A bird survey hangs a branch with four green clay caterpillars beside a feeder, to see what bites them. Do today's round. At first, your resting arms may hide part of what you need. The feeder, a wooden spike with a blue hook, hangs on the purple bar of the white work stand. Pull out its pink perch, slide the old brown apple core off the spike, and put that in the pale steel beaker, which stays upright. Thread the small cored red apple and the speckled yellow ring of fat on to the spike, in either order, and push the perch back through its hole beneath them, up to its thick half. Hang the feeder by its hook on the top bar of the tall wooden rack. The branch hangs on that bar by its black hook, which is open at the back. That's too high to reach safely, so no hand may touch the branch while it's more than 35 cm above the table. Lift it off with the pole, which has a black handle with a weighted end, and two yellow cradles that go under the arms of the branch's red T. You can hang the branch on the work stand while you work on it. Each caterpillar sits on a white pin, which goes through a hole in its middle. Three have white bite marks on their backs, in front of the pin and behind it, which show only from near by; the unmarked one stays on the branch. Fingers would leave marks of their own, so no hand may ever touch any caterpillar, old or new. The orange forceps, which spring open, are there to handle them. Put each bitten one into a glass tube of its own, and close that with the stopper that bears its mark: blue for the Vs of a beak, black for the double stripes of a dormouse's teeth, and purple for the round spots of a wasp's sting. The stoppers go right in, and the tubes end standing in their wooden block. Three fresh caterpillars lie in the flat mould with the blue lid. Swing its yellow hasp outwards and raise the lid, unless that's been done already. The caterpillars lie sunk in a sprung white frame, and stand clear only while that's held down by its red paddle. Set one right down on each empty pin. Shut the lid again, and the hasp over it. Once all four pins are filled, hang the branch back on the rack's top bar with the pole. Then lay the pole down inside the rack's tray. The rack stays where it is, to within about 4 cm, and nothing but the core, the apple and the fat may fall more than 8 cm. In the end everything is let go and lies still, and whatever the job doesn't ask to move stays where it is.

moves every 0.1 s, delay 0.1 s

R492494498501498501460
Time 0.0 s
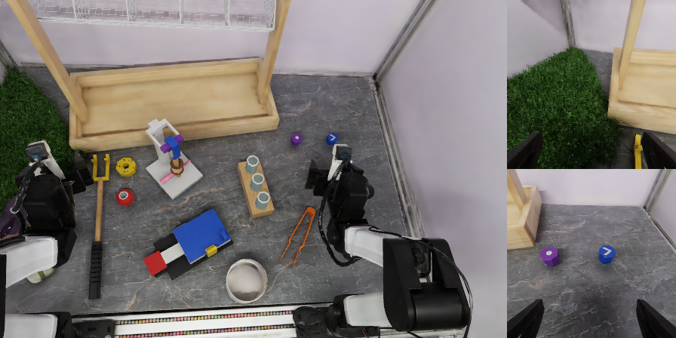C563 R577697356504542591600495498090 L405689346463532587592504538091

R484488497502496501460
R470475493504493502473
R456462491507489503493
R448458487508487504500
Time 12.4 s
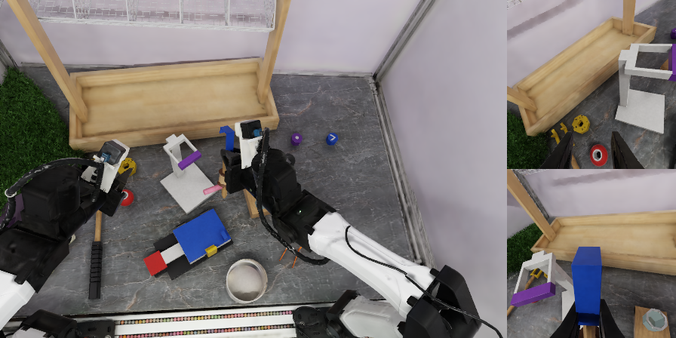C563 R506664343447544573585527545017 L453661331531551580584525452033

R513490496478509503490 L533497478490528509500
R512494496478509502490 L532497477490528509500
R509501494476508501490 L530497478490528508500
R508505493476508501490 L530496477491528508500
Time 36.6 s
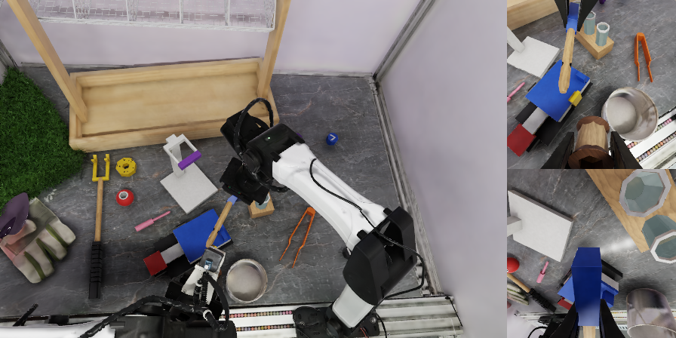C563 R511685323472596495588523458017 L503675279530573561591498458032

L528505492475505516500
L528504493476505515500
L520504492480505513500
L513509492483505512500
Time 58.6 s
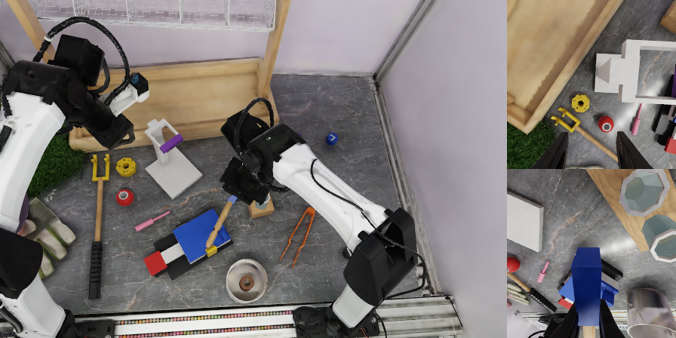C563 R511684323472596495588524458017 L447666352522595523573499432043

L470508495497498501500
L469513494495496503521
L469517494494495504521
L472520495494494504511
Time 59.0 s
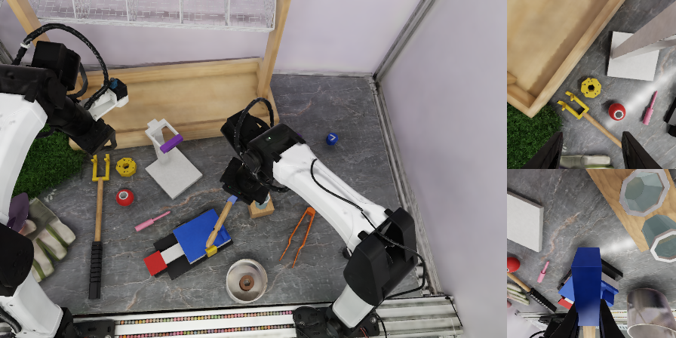C563 R511684323472596495588524458017 L435671351517596520578499437063

L478529492491492505500
L482537491489490506500
L489535491490490505500
L501537489490489506500
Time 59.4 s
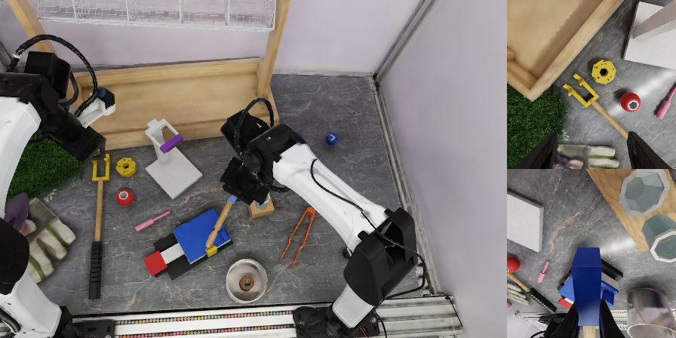C563 R511684323472596495588524458017 L428680348510599512582499443064

L512536486490488506500
L517533486491489506500
L524532491491494505500
L523530497492498504500
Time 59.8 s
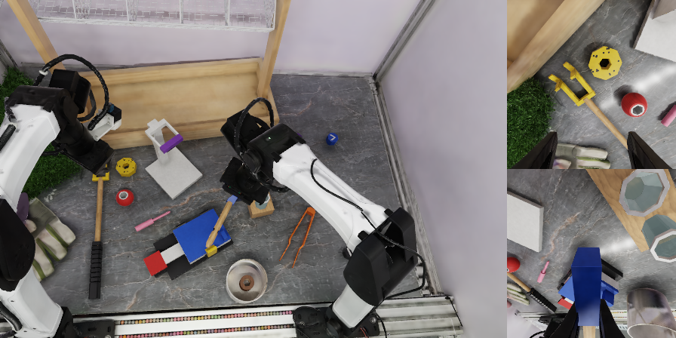C563 R511684323472596495588524458017 L431690345503600504587500450064

L516522500494499503500
L514516506496507502500
L512509511498512500500
L511505513499513500500
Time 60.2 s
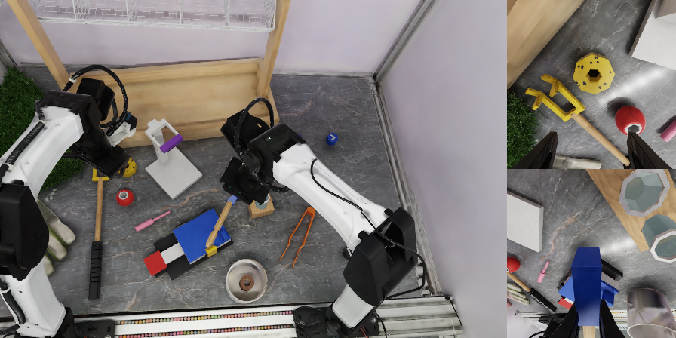C563 R511684323472596495588524458017 L435697346500600500585501448064

L512505512499514499500
L512505508499513499500
L512505507498513499500
L512504506498512499500
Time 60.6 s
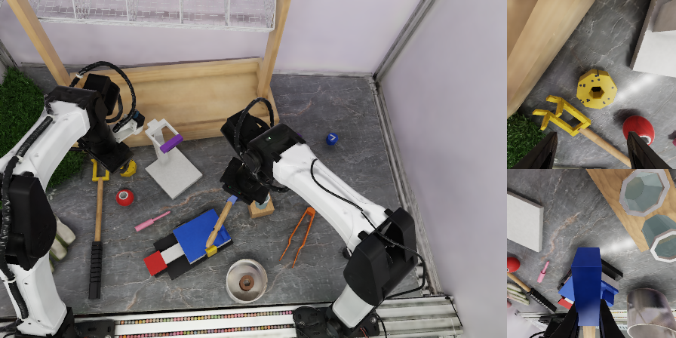C563 R511684323472596495588524458017 L436699351499600502579501438064

L511503505498510499500
L511503503498509499500
L510504503497509499500
L510504503497509499500
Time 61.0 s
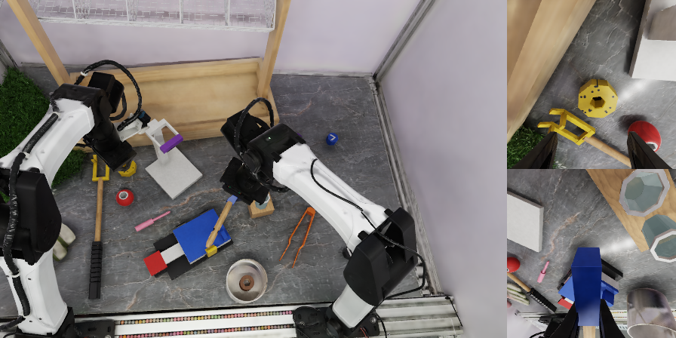C563 R511684323472596495588524458017 L438700354499600502572502431064

L509503501497507499500
L508502497497505499500
L507500496497503499500
L507500496497502499500
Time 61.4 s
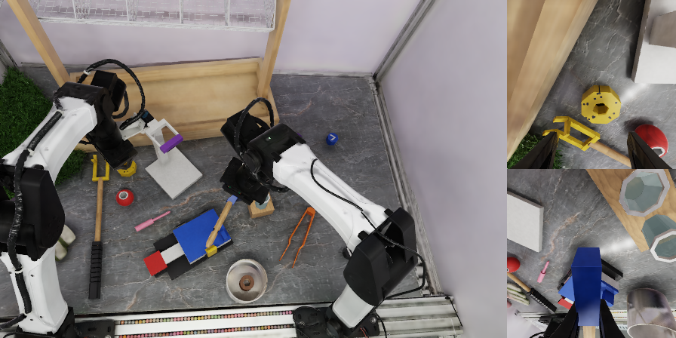C563 R511684323472596495588524458017 L438701355499600502569502428064

L507500496497502499500
L507500496497502499500
L506501495497501499500
L504501494497501499500
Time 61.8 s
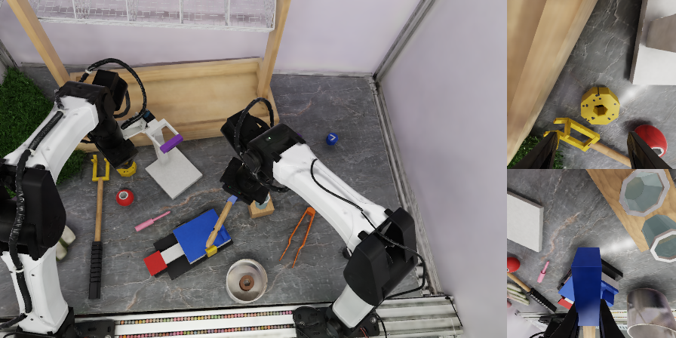C563 R511684323472596495588524458017 L439700356499600502568502427064

L502501495
L502500497
hold
hold
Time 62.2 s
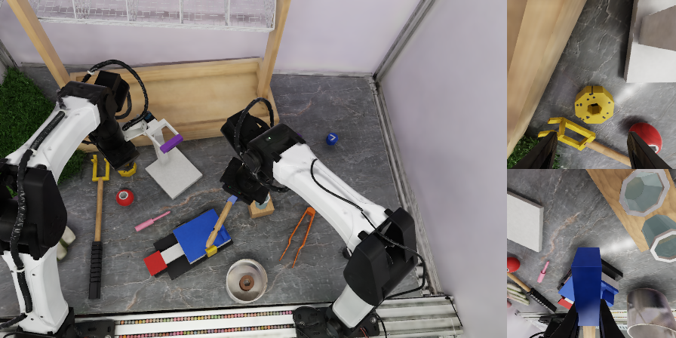C563 R511684323472596495588524458017 L440701354499600500568500426064

hold
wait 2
L501507504502500500500
L502514507503500500500
L502521505
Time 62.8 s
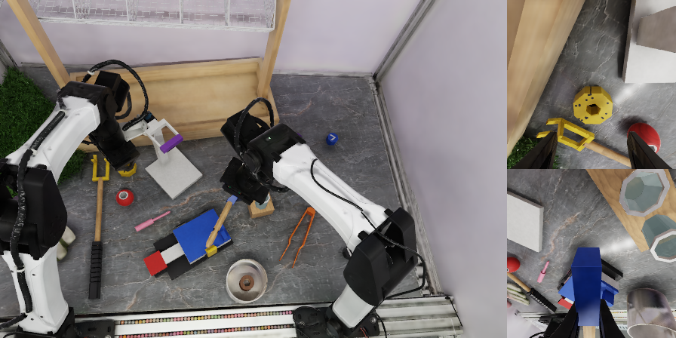C563 R511684323472596495588524458017 L440701355500600500568500426064

L500526501
L499524499500500500500
L499520501
L500516502
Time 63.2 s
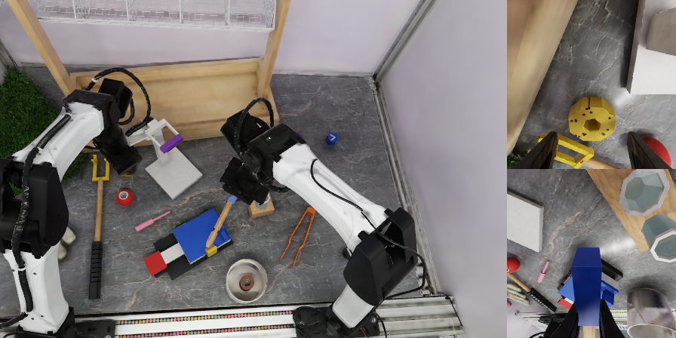C563 R511684323472596495588524458017 L440707354500600500567500426064

L499514501
L499512500
L499512499500500501500
L499512498
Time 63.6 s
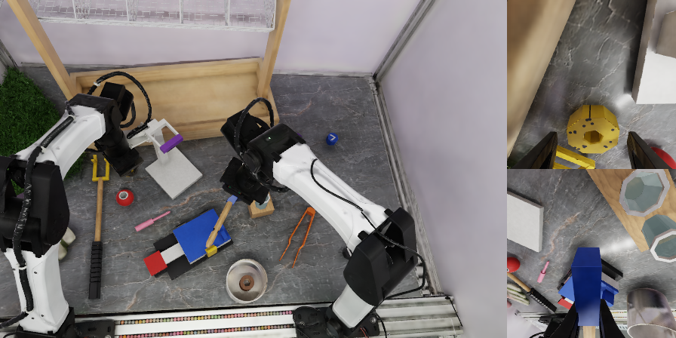C563 R511684323472596495588524458017 L440710355500600501567501426064

L499513498499500501500
L498511497
L498508498
L498506498
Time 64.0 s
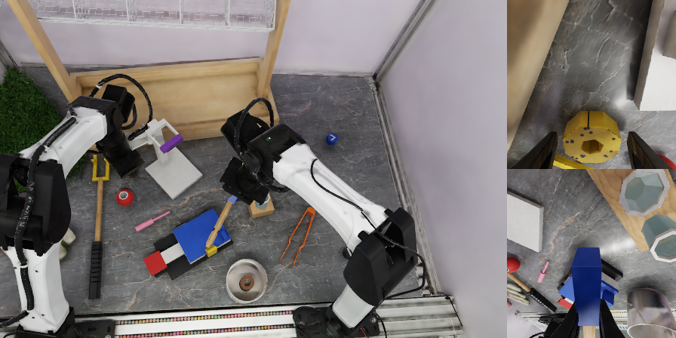C563 R511684323472596495588524458017 L441712354500600500567500426064

L498505499
L498505498
L498505498
L498504498500499501495
L498502500500499501495
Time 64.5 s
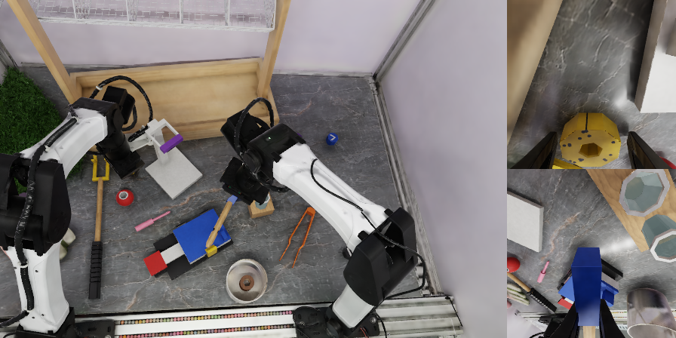C563 R511684323472596495588524458017 L440713354500600500567500426062

L499500501500499501490
L499500501500500500490
L499500501500500500490
L499500501500500500490
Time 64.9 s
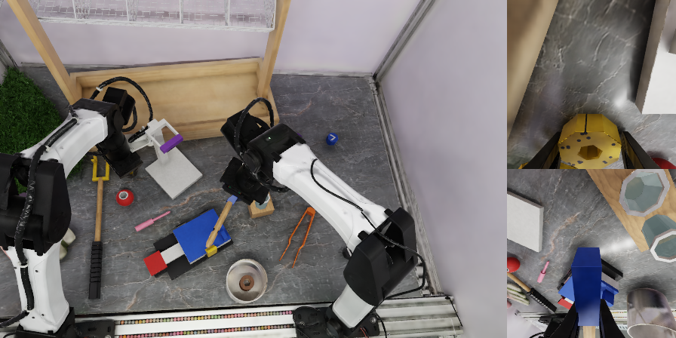C563 R511684323472596495588524458017 L440713354500600500567500426048

L499500501500500500490
L499500501500500500495
L500500501500500500495
L500500501500500500495
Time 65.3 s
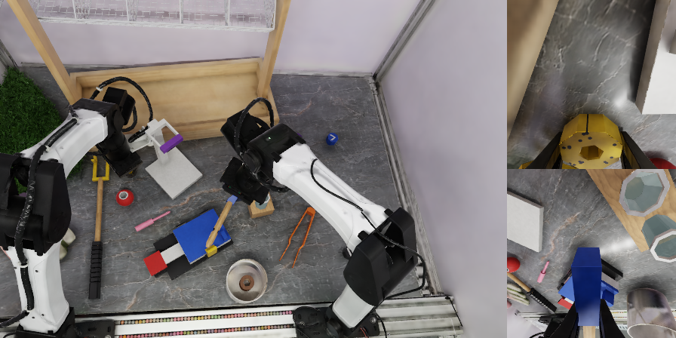C563 R511684323472596495588524458017 L440713354500600500567500426048

L500500501500500500505
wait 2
L500491500
L500482500500499500500
L497469496500495500500
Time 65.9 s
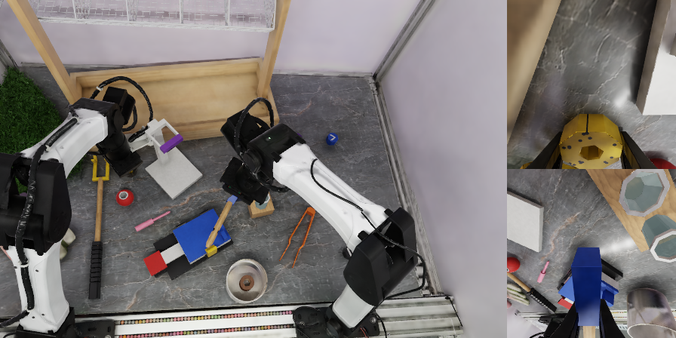C563 R511684323472596495588524458017 L440713354500600500567500426048

L494460492500492500500
L490459482500485500500
L486457476501480500500
L483457473502475500500
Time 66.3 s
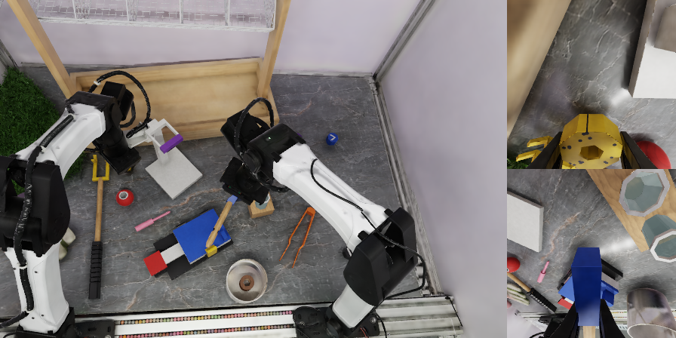C563 R511684323472596495588524458017 L439706352500600499574499433048

L482462469502472500500
L487461468506476496500
L491457469510479492500
L497451475517486489500
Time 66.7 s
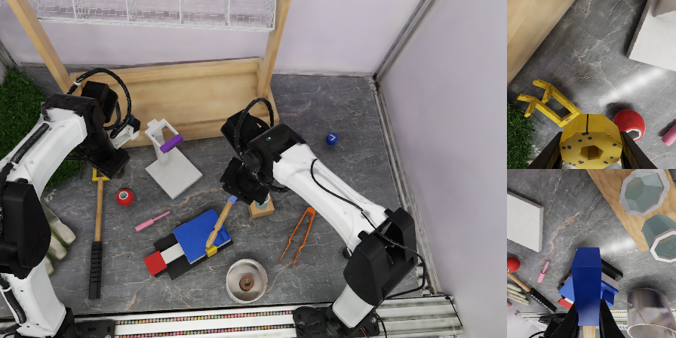C563 R511684323472596495588524458017 L435698344500600500586500449048

L503448483523491487500
L512454484526496486500
L518459483526498485500
L523465482526499484500
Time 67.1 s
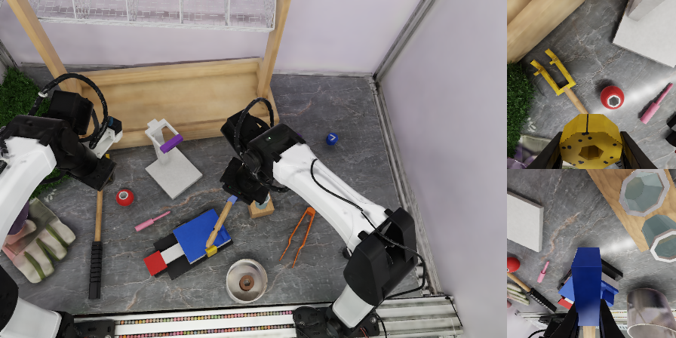C563 R511684323472596495588524458017 L435684335508598519590501457048

L526467483527499484500
L530469481528499484500
L532470480529499485500
L533472480529498484500
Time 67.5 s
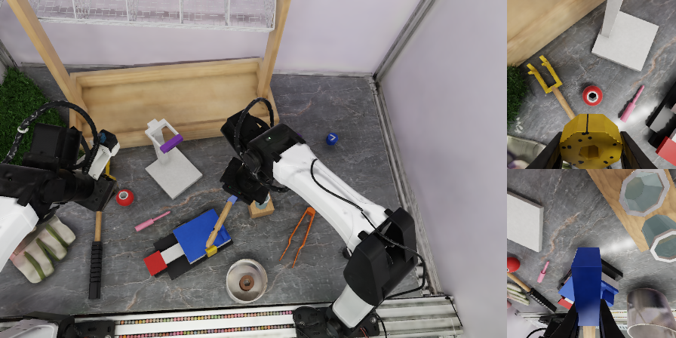C563 R511684323472596495588524458017 L443677324520588543590501457048

L533474480528498484500
L524478490522497487500
L523479490521495488500
L524481489522495488500
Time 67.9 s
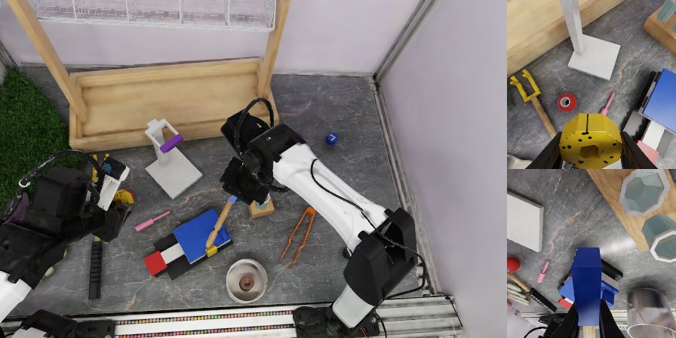C563 R511684323472596495588524458017 L452674316529576558589500455048

L523484486520495488500
L523482485521494487500
L523481487522492486500
L523484485521492486500
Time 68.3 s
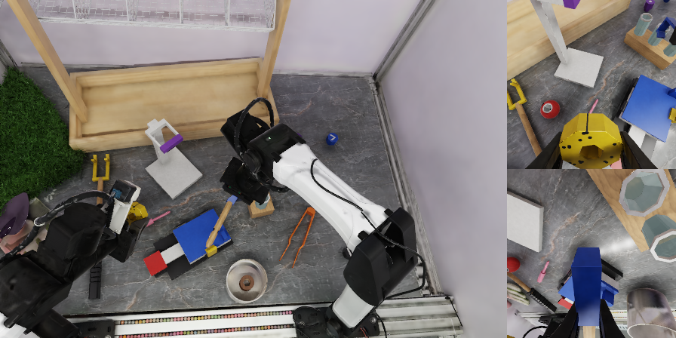C563 R511684323472596495588524458017 L461674308535566567588501452048

L522484485520491485500
L521484487520489484500
L522484486520489483500
L522485486520488482500
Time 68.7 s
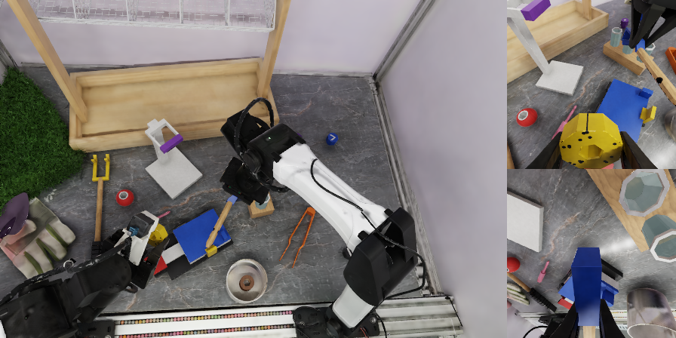C563 R511684323472596495588524458017 L473675297543551575586504448048

L522487486519487481500
L522488486517487481500
L522487485516488480500
L521485486514488479500
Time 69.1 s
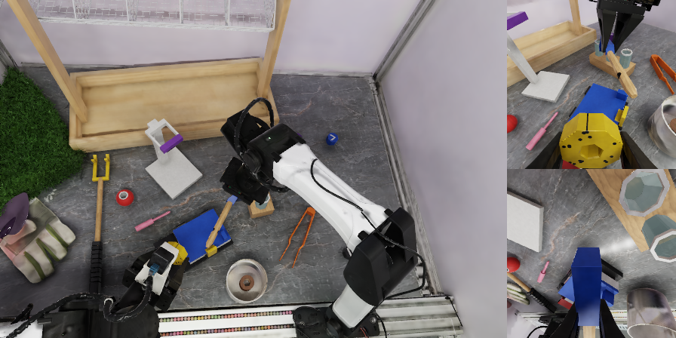C563 R511684323472596495588524458017 L484679289543537582586509450048

L517485488512489479500
L510482493509490479500
L509481501507491480500
L509483506506493483500
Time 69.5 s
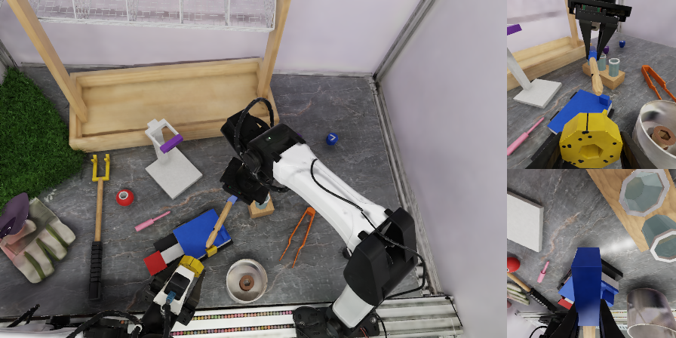C563 R511684323472596495588524458017 L490680284543526587588508454048

L510486507506494486500
L506486506504496488500
L502485508503496489500
L499486510501497490500
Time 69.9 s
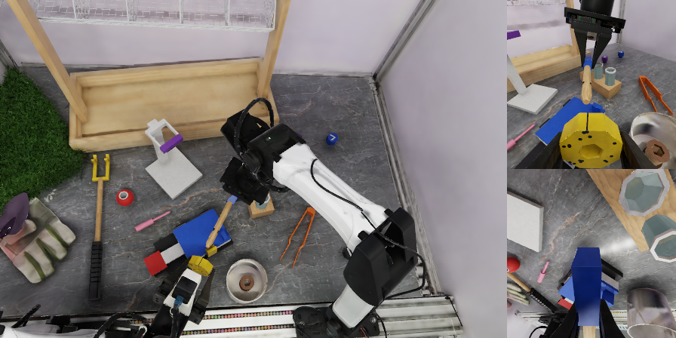C563 R511684323472596495588524458017 L495680285542518589590505456048

L498491511501497493500
L499494510501498495500
L501497509500500496500
L501496507500501496500
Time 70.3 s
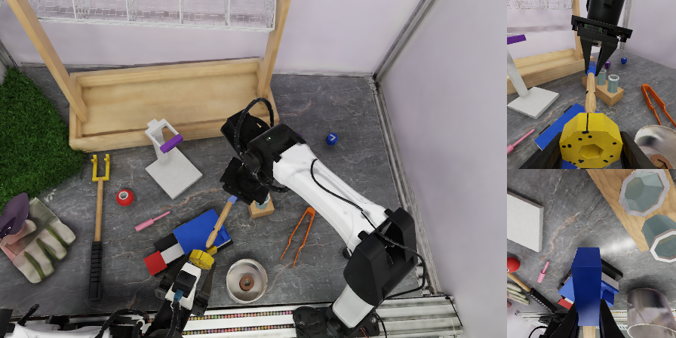C563 R511684323472596495588524458017 L495679288540516590591503459048

L500494504500501496500
L499494501500501496500
L498494501500501496500
L498494501500500496500
